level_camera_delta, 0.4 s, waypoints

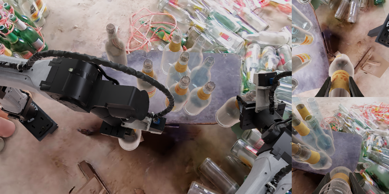R 270 603 218, -13 61 78, 99 1 16, 32. L -34 605 140, 36 93 -10, -29 1 -96, 30. Camera 1076, 0 94 34, 100 0 0

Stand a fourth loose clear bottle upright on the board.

R529509594504505497483 L454494613503495499485
